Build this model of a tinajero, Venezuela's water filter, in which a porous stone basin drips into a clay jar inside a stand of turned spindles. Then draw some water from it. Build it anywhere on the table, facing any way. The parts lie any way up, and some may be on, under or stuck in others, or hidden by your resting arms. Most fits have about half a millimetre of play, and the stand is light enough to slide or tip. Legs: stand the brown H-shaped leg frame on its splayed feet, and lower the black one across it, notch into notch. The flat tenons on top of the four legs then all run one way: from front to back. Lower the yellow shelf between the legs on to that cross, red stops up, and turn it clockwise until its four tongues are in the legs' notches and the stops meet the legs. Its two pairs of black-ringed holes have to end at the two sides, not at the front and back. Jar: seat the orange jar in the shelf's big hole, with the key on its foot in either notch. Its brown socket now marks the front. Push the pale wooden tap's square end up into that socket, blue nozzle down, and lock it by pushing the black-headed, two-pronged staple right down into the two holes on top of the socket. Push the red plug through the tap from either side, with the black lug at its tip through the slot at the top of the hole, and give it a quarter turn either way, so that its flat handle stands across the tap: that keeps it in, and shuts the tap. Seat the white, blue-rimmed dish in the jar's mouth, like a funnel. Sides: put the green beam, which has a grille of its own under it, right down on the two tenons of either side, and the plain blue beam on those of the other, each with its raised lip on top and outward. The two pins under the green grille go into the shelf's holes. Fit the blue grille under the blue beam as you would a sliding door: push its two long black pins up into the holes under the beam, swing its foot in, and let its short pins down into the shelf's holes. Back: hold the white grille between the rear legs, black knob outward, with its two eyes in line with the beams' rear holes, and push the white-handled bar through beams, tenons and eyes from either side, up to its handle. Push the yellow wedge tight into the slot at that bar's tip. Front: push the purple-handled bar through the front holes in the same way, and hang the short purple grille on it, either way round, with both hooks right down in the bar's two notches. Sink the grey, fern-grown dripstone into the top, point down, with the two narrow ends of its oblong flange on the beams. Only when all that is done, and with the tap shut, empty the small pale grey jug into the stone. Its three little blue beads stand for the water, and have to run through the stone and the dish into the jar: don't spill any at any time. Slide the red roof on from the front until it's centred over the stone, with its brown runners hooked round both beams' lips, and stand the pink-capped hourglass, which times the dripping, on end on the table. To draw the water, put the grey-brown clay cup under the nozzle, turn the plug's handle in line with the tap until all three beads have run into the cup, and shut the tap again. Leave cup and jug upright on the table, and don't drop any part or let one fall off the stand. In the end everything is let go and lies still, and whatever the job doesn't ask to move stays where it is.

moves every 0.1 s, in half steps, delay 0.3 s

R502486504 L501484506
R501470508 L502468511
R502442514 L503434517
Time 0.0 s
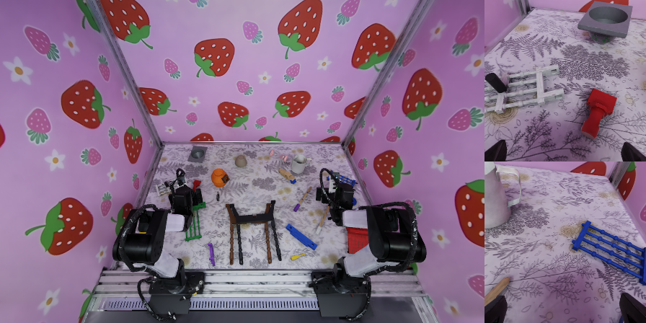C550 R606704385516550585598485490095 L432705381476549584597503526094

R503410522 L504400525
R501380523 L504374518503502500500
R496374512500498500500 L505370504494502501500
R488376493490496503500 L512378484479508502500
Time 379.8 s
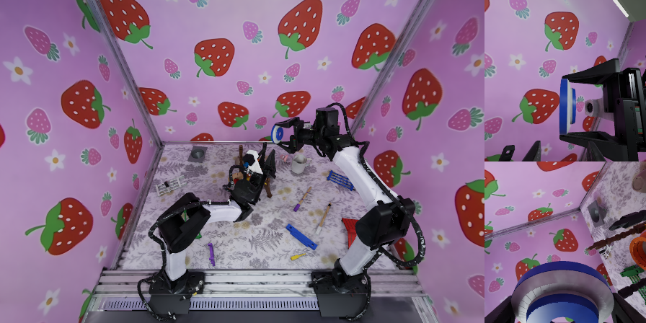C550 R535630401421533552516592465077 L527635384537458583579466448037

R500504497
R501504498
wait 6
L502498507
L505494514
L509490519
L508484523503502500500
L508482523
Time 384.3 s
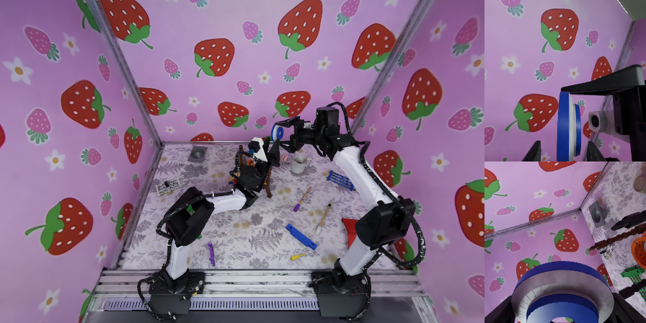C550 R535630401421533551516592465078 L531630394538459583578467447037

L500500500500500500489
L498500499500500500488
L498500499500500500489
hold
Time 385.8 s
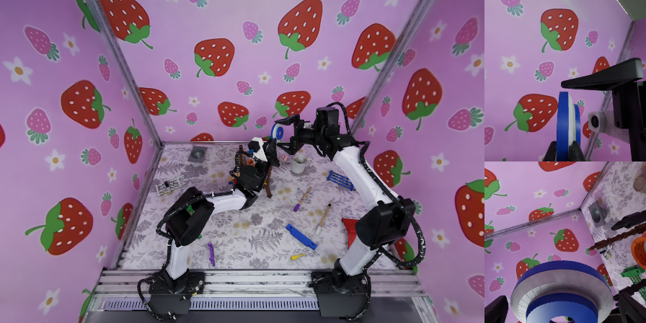C550 R535630401421533551516592465093 L531630394538458583578467447012

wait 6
R514494495
R528490489
R542484474
R557476463
R555468456
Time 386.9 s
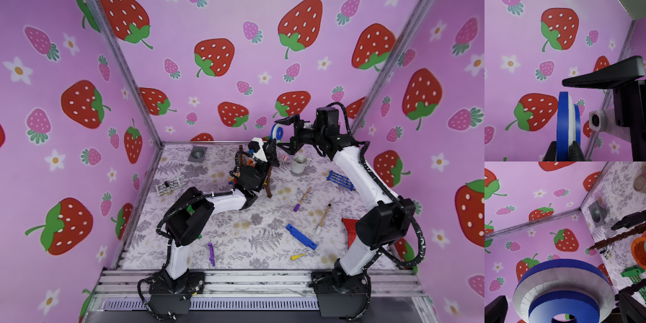C550 R535630401421533551516592465093 L531631394538459583578467447012

R543464455
R529482464504498495500 L496492485500498503490
R523502475504498491500 L495488469501498506490
R529520481507500483500 L487482463502492514490
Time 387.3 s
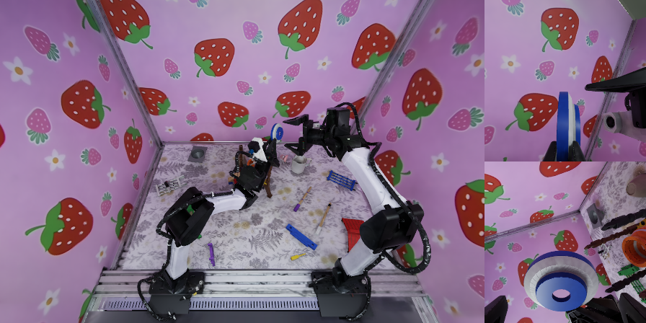C550 R544627398422533553515593465093 L531631394538459583578467447012

R536526484511502476500 L485468459506488522490
R547530483517504467500 L483468465509482532490
R556530482521506461500 L483478475508478540490
R563538479523504455500 L486496485507476548490
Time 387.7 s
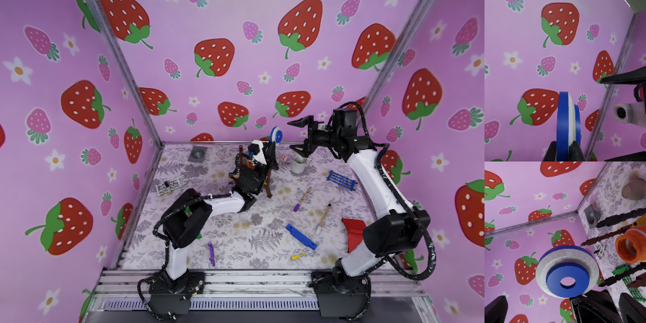C550 R547629395423536552521592468093 L530631390539462584581471449012

R567542480524502451500 L489506492506474552490
R567546477522500447500 L491508496507474555490
R566548474520498445500 L491508496507474555490
R567548470518496446500 L489506494507476555490
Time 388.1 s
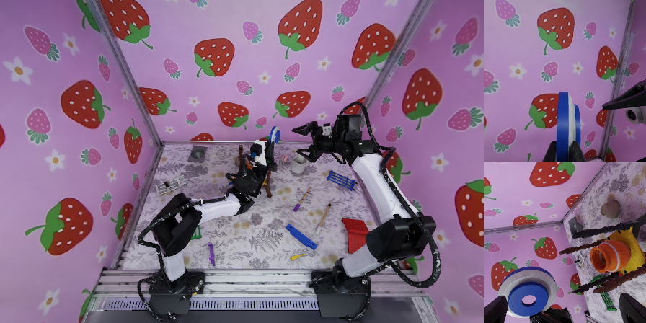C550 R555635393431544557538589477093 L528629387539466586589489455012

R569546467516496445500 L488504496508476556490
R567546463513494445500 L487506498508476556490
R564546460510492446500 L487506498508476556490
R557542463510490450500 L488508499507478555490
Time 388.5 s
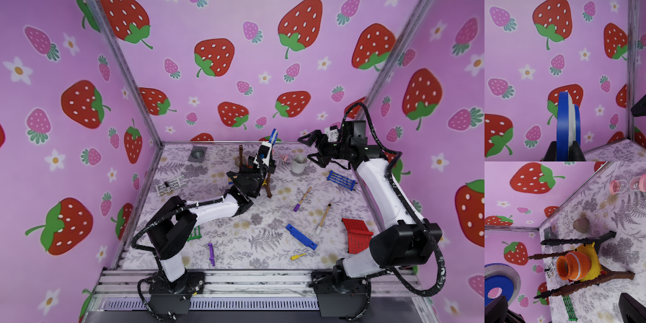C550 R564643390442555560560579485093 L527631387537473589593514465012

R553538465506490455500 L486506499508478553490
R543530469504492464500 L486504499508478553490
R536524472503492470500 L484502498510478554490
R525514479501496478500 L484500498510478554490
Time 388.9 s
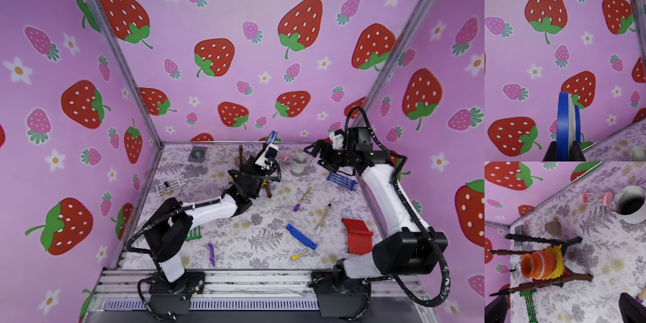C550 R572650386453564561577563493093 L525633387535480591589539474012

R517506483499498487500 L483498500510480554490
R512500487499500492500 L483496500508480553490
R509500487 L481496499508480553490
R508498489 L481494499509480552490
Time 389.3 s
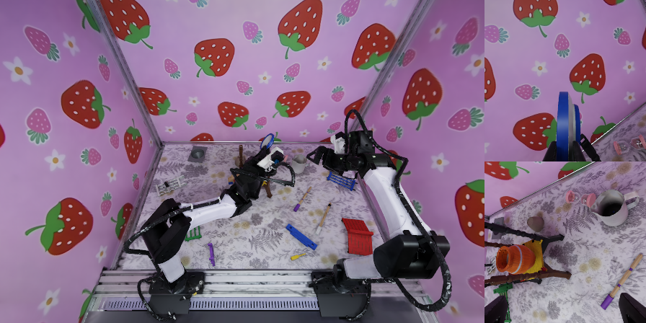C550 R575653384458568560584554497093 L524636387532487594577562483012

R510496490 L481492499509480552490
R509496492 L482492501509480552490
R505496494 L482492501509480552490
R501496498 L482492501509482552490
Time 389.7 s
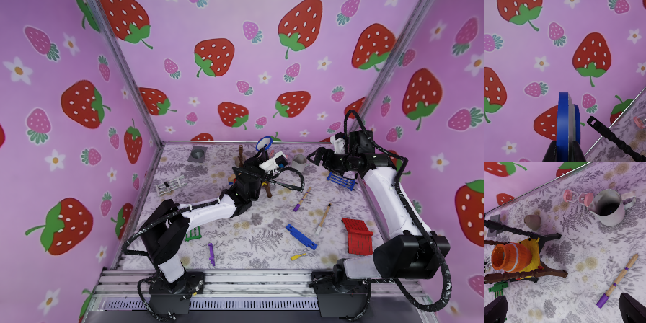C550 R576653383459569560585553497093 L522640388527493596558581490012

L482492501509482552490
L482496501508482550490
L482500501508482550490
L484504501507482545490
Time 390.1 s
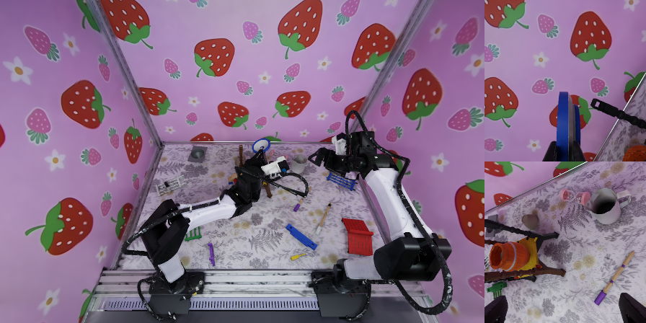C550 R577653382460570560585552496093 L520643388522497598535594495012

L487506501504484538490
R499496502 L490508500503488530490
L494514501502490521490
L496518502501492516490
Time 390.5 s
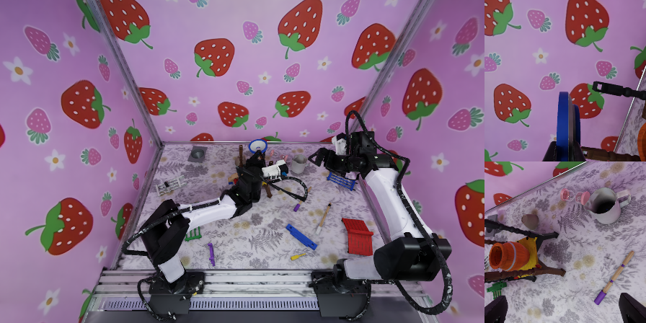C550 R577653382460570560585552496093 L517644388516499599513599499012

L497524500501494513490
L499524502502494511490
L502518501501496508490
L503510502
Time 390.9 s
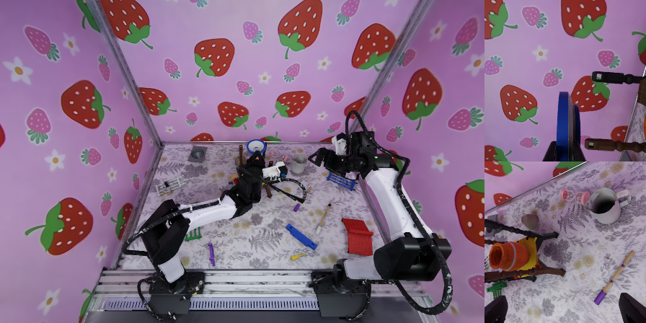C550 R577653382460570560585552496093 L516645388513499599504600500012

L504506501
L504504501
L504504501
L503504502
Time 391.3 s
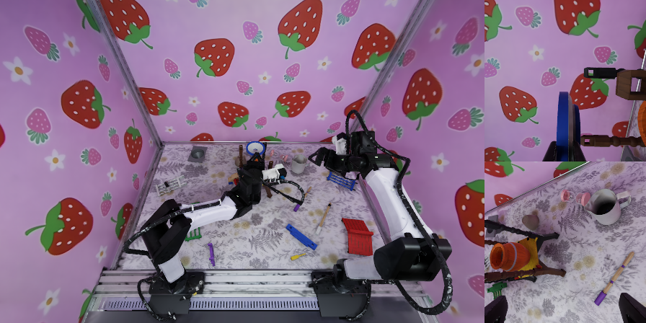C550 R577652382460569560585552496093 L516647388512500599500600500012

hold
hold
hold
hold
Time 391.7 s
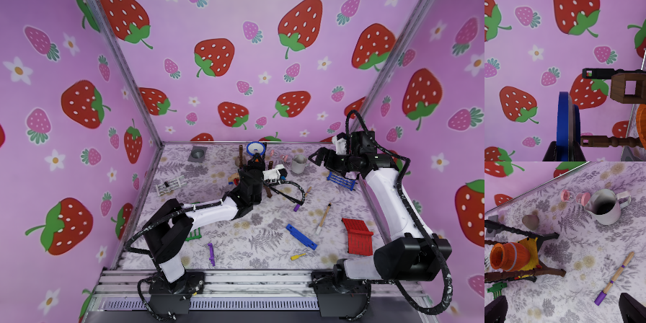C550 R577652382460569560585552496093 L516647388511500599500600500012

hold
hold
L502514501
L500530500
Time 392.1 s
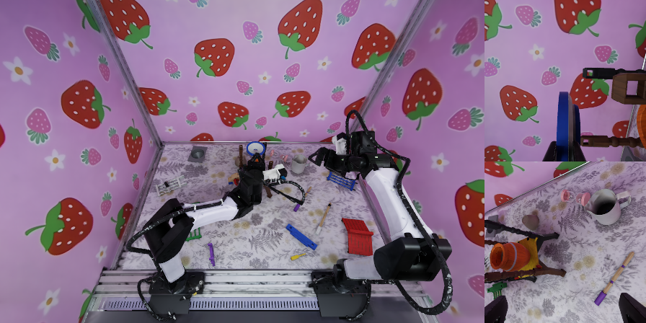C550 R577652382460569560585552496094 L516647388511499599500600501012

L500546500
L500556500
L500554500
L498546499
L498526499
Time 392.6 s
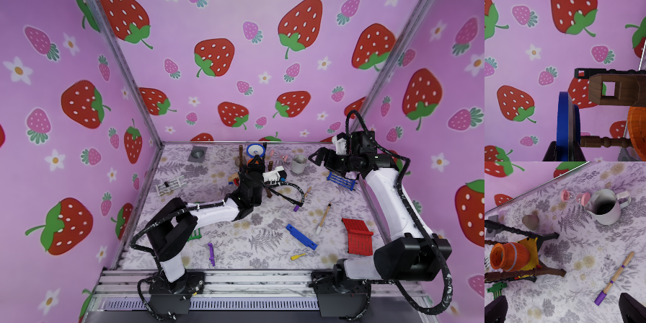C550 R577652382460569560585552496094 L516653389511500599500600500012

L498522499502498497490
L497520500
L496526499
L497526498
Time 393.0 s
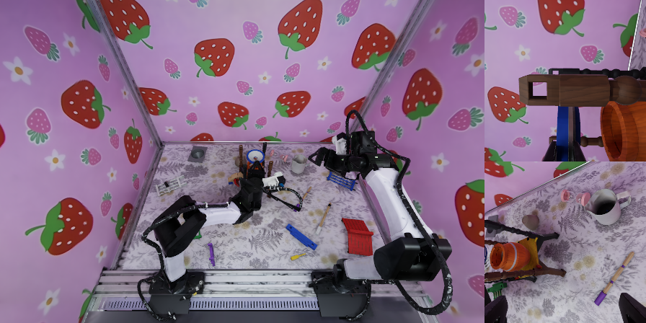C550 R577652382460569560585552496094 L517660389511500599500600500012

L497520498
L498516499
L498518499
L498524499
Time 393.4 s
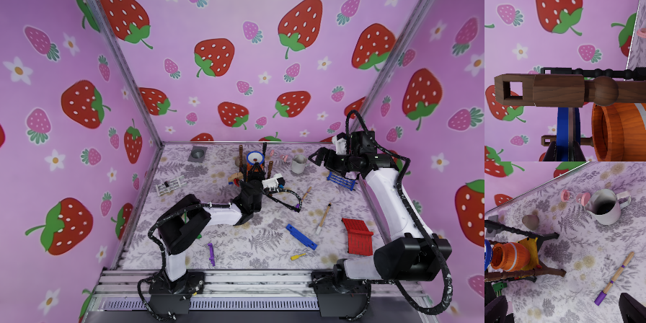C550 R577652382460569560585552496094 L516663389510500599500600500012

L497524498
L497518498
L497510498
L498506499
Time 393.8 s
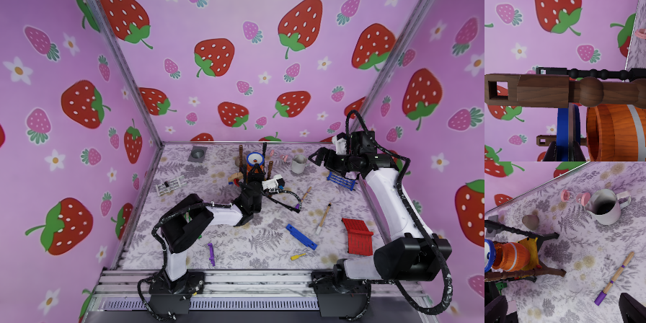C550 R577652382460569560585552496094 L517666389510499599501600501012

L498506499
L498508499
L498508499
L498506499
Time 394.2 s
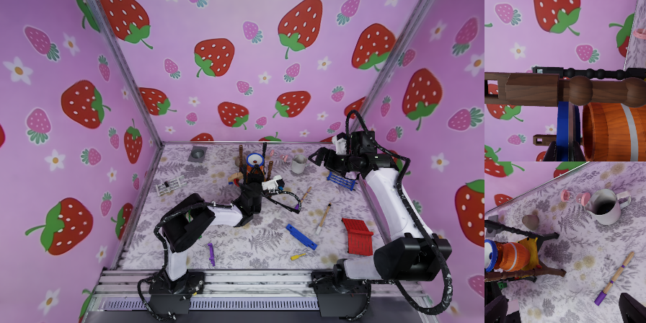C550 R577652382460569560585552496094 L516666389510499599501600501012

hold
hold
hold
hold
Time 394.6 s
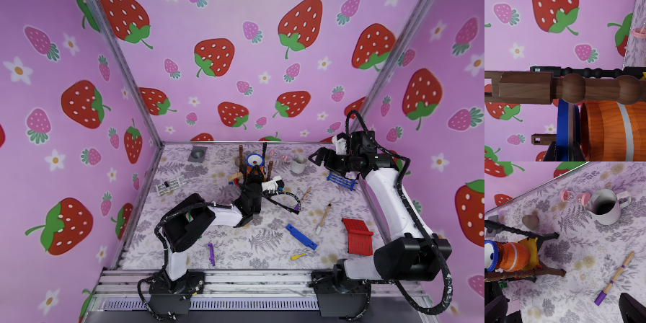C550 R577652382460569560585552496094 L516667389510499599501600501012

L500502500
L499506502
L499510502
L499512502
L498510503499502502490
L498506503
L498502503
hold
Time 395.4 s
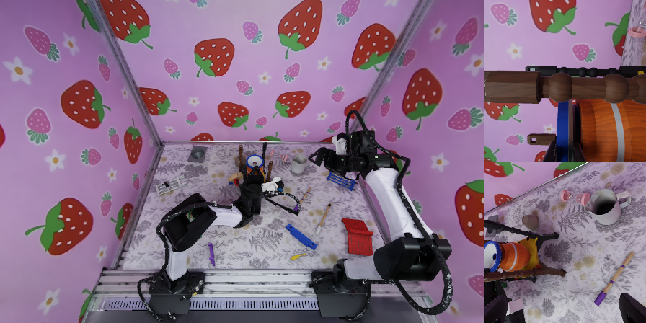C550 R577652382460569560585552496094 L516669388510500599500600500012

hold
hold
L500498500500500500514
L501494498500500500507
L501494498500500500506
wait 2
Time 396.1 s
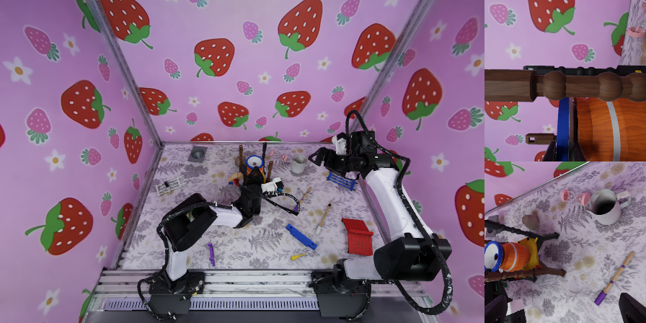C550 R577652382460569560585552496094 L516668388510499599501600501021

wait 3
L500500493
L501500486500500500500
L499500487
L499500482
